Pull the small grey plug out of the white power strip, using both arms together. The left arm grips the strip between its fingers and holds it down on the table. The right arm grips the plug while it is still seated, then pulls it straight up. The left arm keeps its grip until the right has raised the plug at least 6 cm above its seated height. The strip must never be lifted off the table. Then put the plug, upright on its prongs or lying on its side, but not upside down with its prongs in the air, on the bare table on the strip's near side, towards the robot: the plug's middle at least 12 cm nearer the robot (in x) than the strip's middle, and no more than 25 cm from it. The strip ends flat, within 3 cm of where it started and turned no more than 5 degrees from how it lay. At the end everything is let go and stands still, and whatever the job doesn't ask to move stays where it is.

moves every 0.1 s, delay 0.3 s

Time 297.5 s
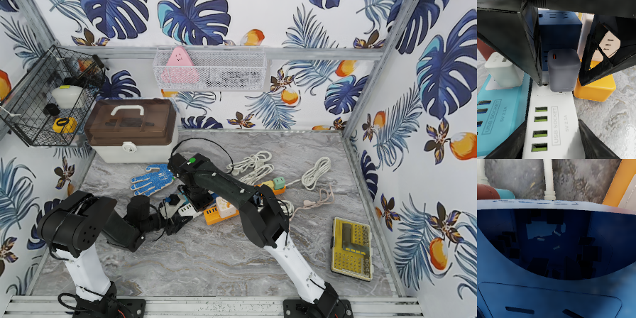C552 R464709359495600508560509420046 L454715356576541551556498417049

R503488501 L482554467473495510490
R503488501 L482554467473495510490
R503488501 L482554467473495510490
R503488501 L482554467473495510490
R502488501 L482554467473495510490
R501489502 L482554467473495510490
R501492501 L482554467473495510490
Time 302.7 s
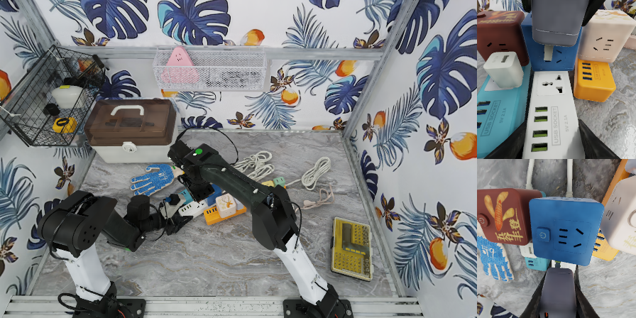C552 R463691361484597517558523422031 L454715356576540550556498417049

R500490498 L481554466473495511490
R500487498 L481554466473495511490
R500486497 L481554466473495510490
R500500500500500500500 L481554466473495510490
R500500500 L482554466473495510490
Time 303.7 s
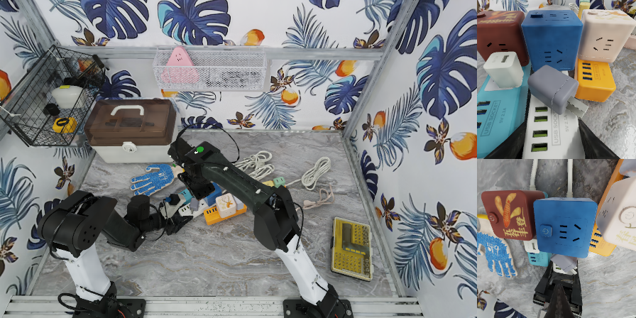C552 R463690360484597517558523422000 L454715356576540550556498417049

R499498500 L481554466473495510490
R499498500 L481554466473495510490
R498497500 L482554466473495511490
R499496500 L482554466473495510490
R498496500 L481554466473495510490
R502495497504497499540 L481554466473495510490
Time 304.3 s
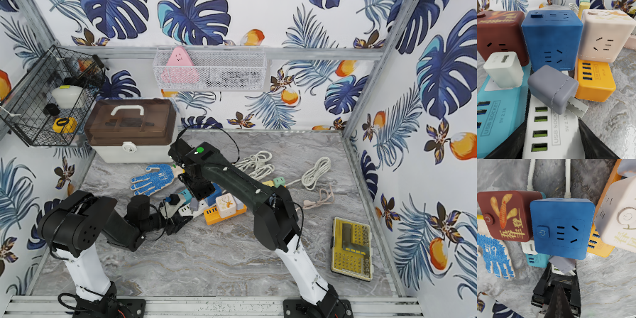C552 R464690360485597517558522422000 L454715356576540550556498417049

R506493494507494498540 L482554466473495511490
R512490489512490495529 L482554466473495511490
R515486489516486495505 L481554466473495510490
R512484487519483494500 L481554466473495510490
R510484488521482494500 L482554466473495510490
R504488491522482493500 L482554466473495510490
R499491493522482493500 L482554466473495510490
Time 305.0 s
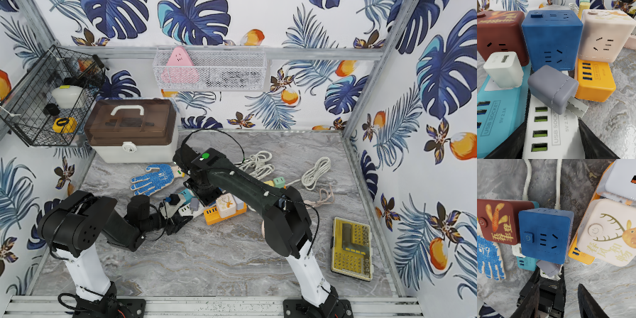C552 R471690356489597523566524429043 L454715356576540550556498417049

R491495495522482493500 L481554466473495511490
R486497496522482493500 L482554466473495511490
R483498496522483493500 L482554466473495510490
R482497496522483493500 L482554466473495510490
R482496496522483493500 L482554466473495510490
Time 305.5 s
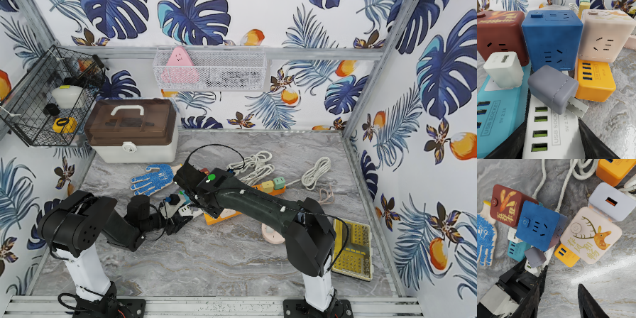C552 R475688349491591541582529452043 L454715356576540550556498417049

R483494496522483493500 L482554466473495510490
R483493496523484494500 L482554466473495510490
R482493495523484494500 L482554466473495511490
R481495497523484494500 L481554466473495511490
R480497501522484494500 L481554467474495510490
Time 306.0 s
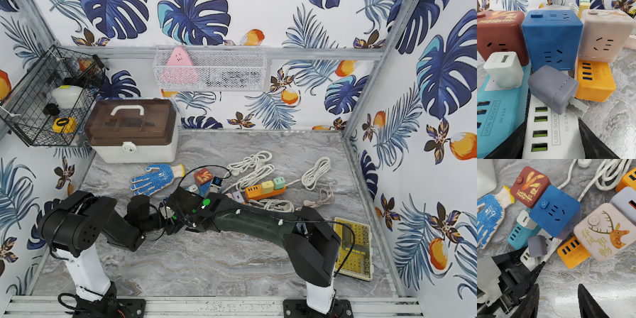C552 R471690344490581557594527479043 L454715356576540550556498417049

R481503511520485495500 L482554466473495510490
R481505518518487497500 L482554466473495510490
R481506520516490499500 L482554466473495510490
R481507519513492499500 L482554466473495511490
R485509516510494499500 L482554466473495511490
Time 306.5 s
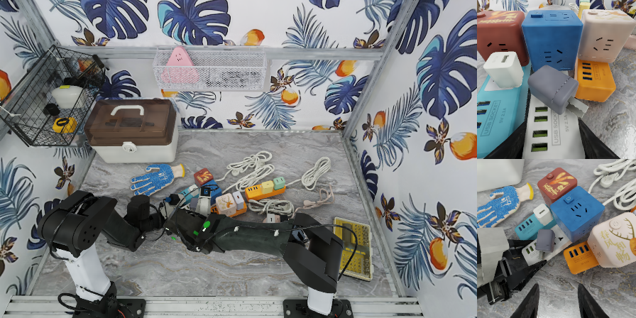C552 R468694342484569570598518504043 L454715356576540550556498417049

R489512514508496499500 L481554466473495511490
R491512512506497499500 L481554466473495510490
R491512511505497499500 L482554466473495510490
R492512511505497499500 L482554466473495510490
R493514510504497498500 L482554466473495510490
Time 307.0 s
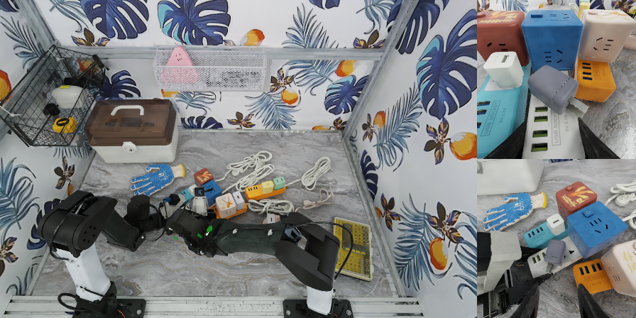C552 R464696346477561576597516516043 L454715356576540550556498417049

R492515509504498498500 L482554466473495511490
R492513507503498499500 L482554466473495511490
R493511505 L481554466473495511490
R495509504 L481554466473495510490
R495509503 L482554466473495510490
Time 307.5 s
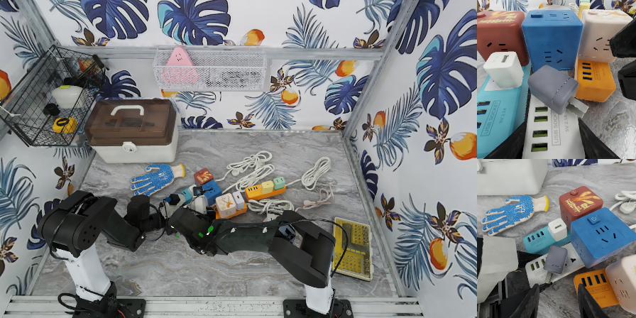C552 R463698349476558578597513520043 L454715356576540550556498417049

R495509502 L482554466473495510490
R496510502 L482554466473495510490
R496510502 L481554466473495511490
R496510501 L482554466473495511490
R496510501 L482554466473495510490
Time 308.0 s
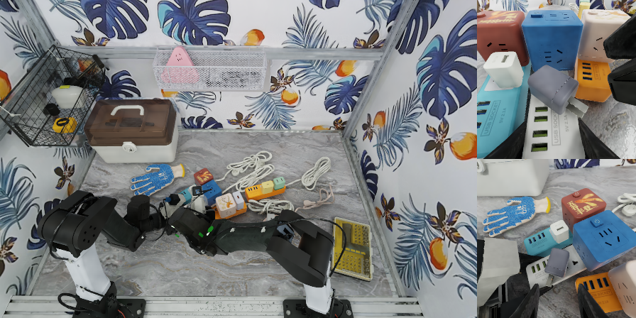C552 R462698350475557579597513521043 L454715356576540550556498417049

R496510502 L481554466473495510490
R496510502 L481554466473495510490
R496510501 L482554466473495511490
R496510502 L482554466473495510490
R496510501 L481554466473495510490
R496510501 L481554466473495511490
R496510501 L482554466473495511490
R496510502 L482554466473495510490
R496510502 L481554466473495510490
R497509501 L482554466473495510490
R497506501 L482554466473495511490
R497506501 L482554466473495511490
R498506501 L481554466473495511490
R498506501 L482554466473495510490
R498506501 L482554466473495510490
R498506501 L482554466473495510490
R497506501 L482554466473495511490
R498506501 L482554466473495511490
R499504500 L481554466473495510490
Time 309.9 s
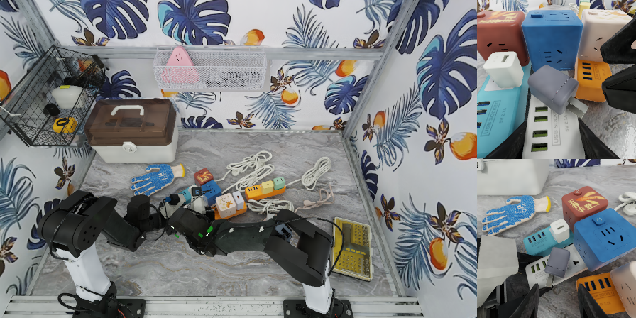C552 R462699350475557578597513521043 L454715356576540550556498417049

L481554466473495510490
L482554466473495510490
L482554466473495511490
R499503502502499500500 L481554466473495511490
R498506504504498500500 L481554467473495511490
R498508506506497499500 L482554466473495510490
R498507507507497499500 L482554466473495510490
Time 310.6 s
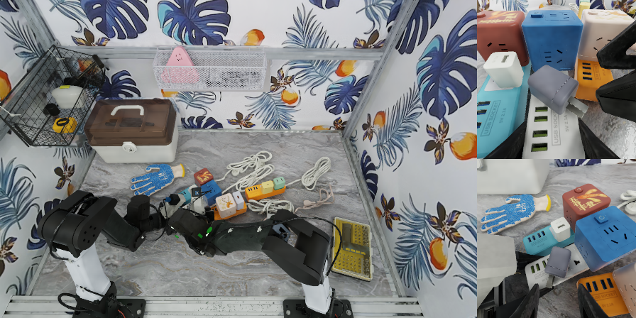C552 R462700350475557579597513521043 L454715356576540550556498417049

R496503508507498500500 L482554466473495510490
R495500509506499501500 L482554466473495510490
R494499510506499502500 L481554466473495511490
R495501510505499501500 L481554467474495511490
R496502509505499501500 L482554466473495510490
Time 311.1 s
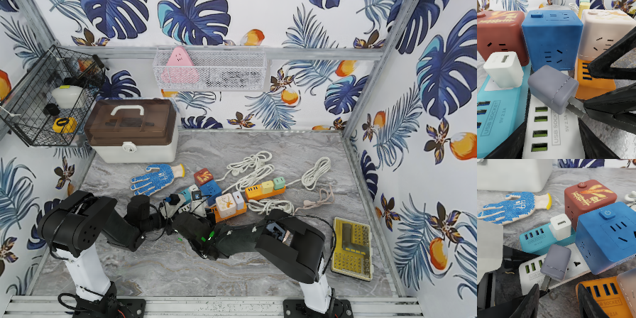C552 R462704351473553580596510526043 L454715356576540550556498417049

R496503509503499501500 L482554466473495510490
R496502509 L481554466473495510490
R496502510 L482554466474495511490
R495501509 L482554466473495511490
R494501509 L481554466473495510490
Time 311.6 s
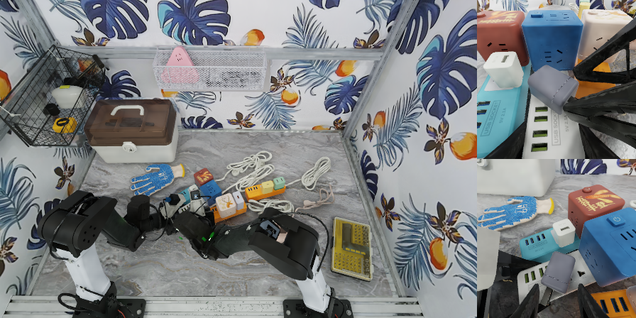C552 R460706354472549582596509527043 L454715356576540550556498417049

R492499510 L481554466473495510490
R491498511 L482554466473495510490
R490496509501498503500 L482554466473495510490
R489494506501498503500 L482554466473495510490
R489494504501498503500 L482554466473495511490
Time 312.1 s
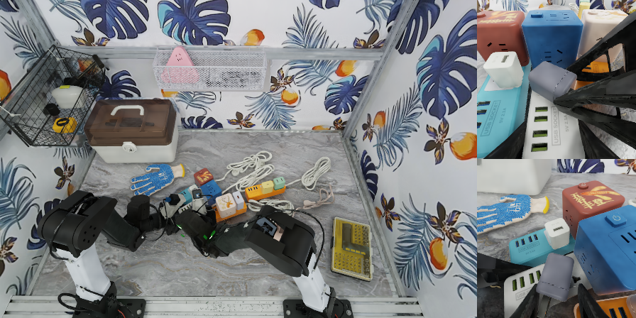C552 R462709357474549583596507526043 L454715356576540550556498417049

R490494503500498503500 L481554466474495511490
R490494503500498503500 L481554466473495511490
R490494503500498503500 L481554466473495510490
R490494502500498503500 L482554466473495510490
R490494503500498503500 L482554466473495510490
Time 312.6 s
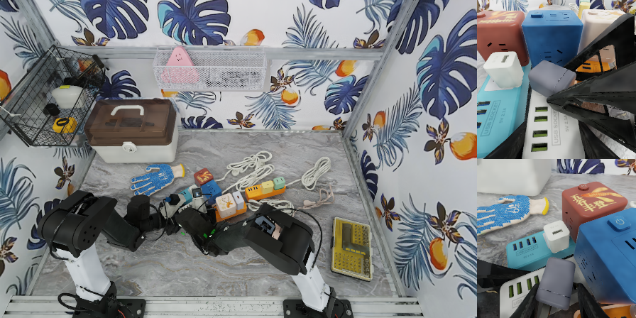C552 R461709359474549583596507527043 L454715356576540550556498417049

R490494502500498503500 L482554466473495510490
R491494502500498503500 L482554466473495511490
R491494502500498503500 L482554466473495511490
R491494502500498503500 L481554466473495511490
R491494502500498503500 L481554466473495510490
R491494502500498503500 L482554466473495510490
R491494502500499503500 L482554466473495510490
R492495501 L482554466473495510490
R494498500 L482554466473495511490
R497501499 L482554466474495511490
R497502498 L482554466474495511490
R497502498 L482554466473495510490
R497502498 L482554466473495510490
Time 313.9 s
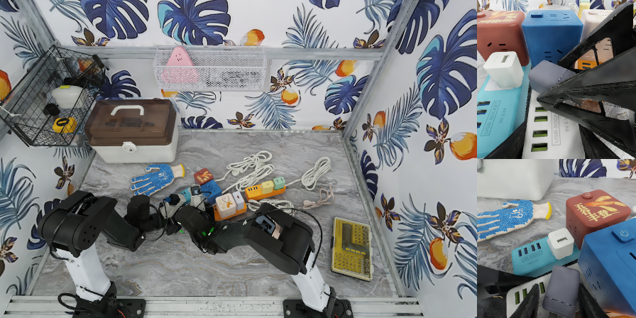C552 R460707360472548583596508527043 L454715356576540550556498417049

R497502499 L482554466473495510490
R497502499 L482554466473495511490
R497502498 L482554466473495511490
R497502498 L482554466474495511490
R497502498 L481554466473495510490
R497500499499499501460 L482554466473495510490
R497500499499499501460 L482554466473495510490
R499500499499500500466 L482554466473495510490
R499499499500500500466 L482554466473495511490
R500500499500500500466 L482554466473495511490
L482554466474495511490
R501494498 L482554466473495510490
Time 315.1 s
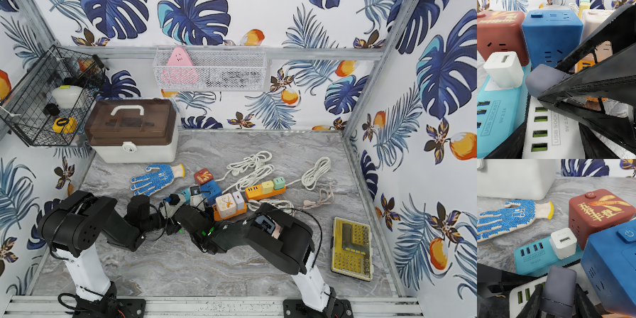C552 R459707359471548583596509528035 L454715356576540550556498417049

R502488496 L482554466473495510490
R506477487 L481554466473495511490
R511466479499501499490 L482554466473495511490
R515455472 L482554466473495511490
R518451469500502499490 L482554466473495510490
R522454473500503497490 L482554466473495510490
R526459478499503495490 L482554466473495510490
R526463482498504494490 L482554466473495511490
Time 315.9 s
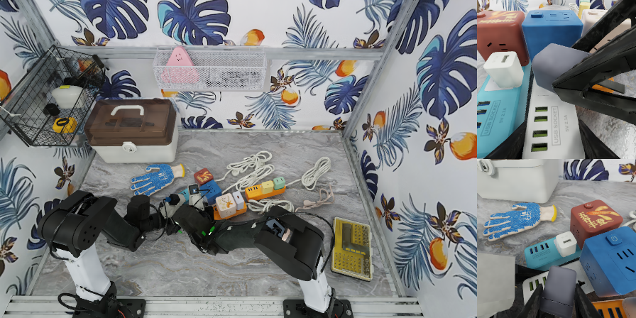C552 R459701356470549582595509530035 L454715356576540550556498417049

R524462484498504495490 L481554466473495511490
R517469489499504497490 L482554466473495511490
R513479492500503499490 L482554466473495510490
R511488495501503499490 L482554466473495510490
R509492496501503499490 L482554466473495510490
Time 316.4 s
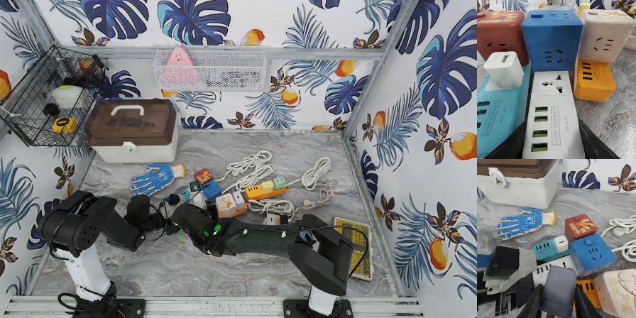C552 R464684348471551581595507530035 L454715356576540550556498417049

R508490497502503500490 L482554466473495511490
R507489497502503501490 L482554466473495511490
R506488498502503502490 L481554466473495511490
R506488498502503502490 L482554466473495510490
R506488497502503502490 L482554466473495510490
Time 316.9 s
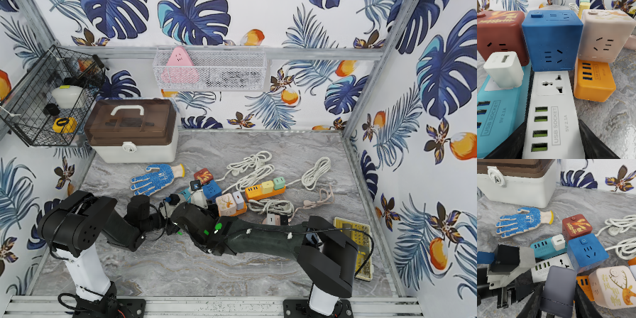C552 R466683347473553580595505530035 L454715356576540550556498417049

R506488497502503502490 L482554466473495510490
R506488498502503502490 L482554466474495511490
R506488498503502502490 L482554466473495511490
R506488498503502502490 L482554466473495511490
R506487498503502502490 L482554466473495510490
R506487498503502502490 L482554466473495510490
R506488498503502502490 L482554466473495510490
R506488498503502502490 L482554466473495511490
R506488498503502502490 L482554466473495511490
R506488498503502502490 L482554466473495511490
R506488498503502502490 L481554466473495510490
R505489498502502501490 L481554466473495510490
R504492498 L482554466473495510490
R503498499 L482554466473495511490
R502501499 L482554466473495511490
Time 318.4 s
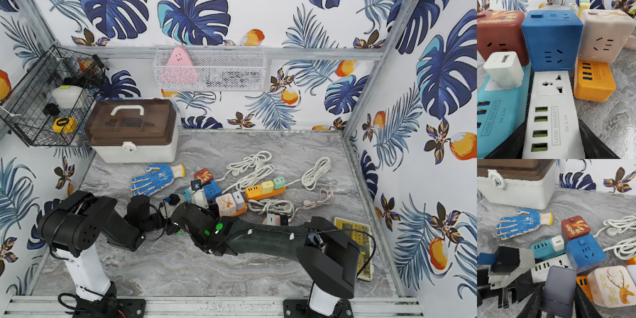C552 R466681347473552581596505529035 L454715356576540550556498417049

R502501499 L482554466473495511490
R508511491 L486542474479496508490
R514521483500501500490 L490530482485497506490
R519530475 L493523487489498504490
R519531474501502503490 L495515492493499503490
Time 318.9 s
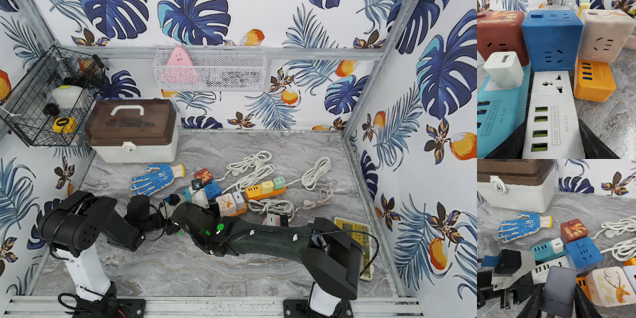C552 R467680346473551582596506528034 L454715356576540550556498417049

R518527476502502505490 L498508497496499501490
R512515485502503506490 L498509496496499501490
R510515487503503506490 L498509496496499502490
R509518487503503507490 L497509496496499502490
R513529481502503506490 L497509497496499502490
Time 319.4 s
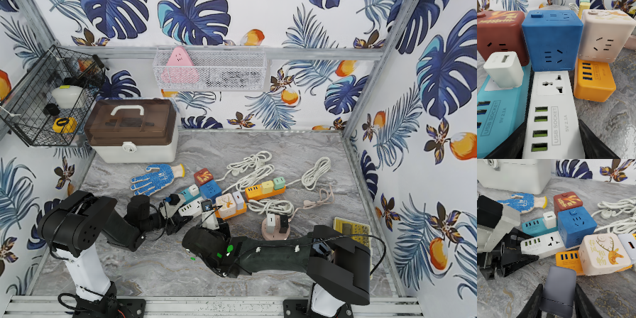C552 R475693336474552581595502530034 L454715356576540550556498417049

R511523486501503504490 L497509496496499502490
R506523491502503505490 L497509496496499502490
R504525494502503504490 L497509496496499502490
R506533493501503502490 L497509496496499502490
R506531493 L497509496496499502490
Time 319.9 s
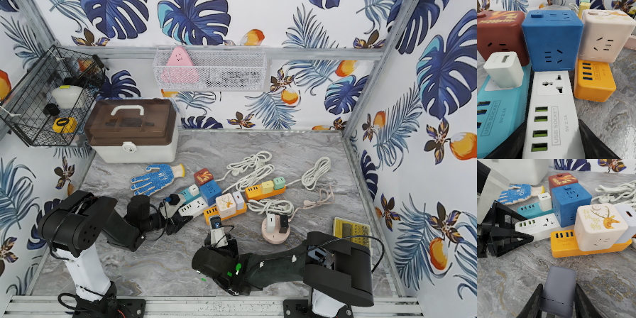C552 R479701329472549582595506529034 L454715356576540550556498417049

R504524496 L497509496496499502490
R503517498 L498509496496499502490
R503516499 L498509496496500501490
R503516499 L498508496496500501490
R504518499 L498509496496500501490
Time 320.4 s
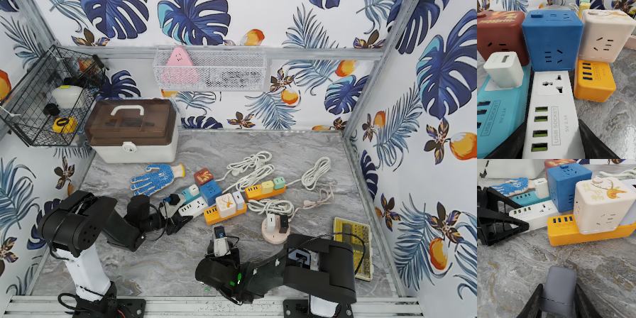C552 R481709326471547583596508528034 L454715356576540550556498417049

R504519499 L498509496496499501490
R505519500 L498509497496499502490
R504518500 L498509496496499502490
R505515500 L498509496496500501490
R505512500 L497509496496499501490
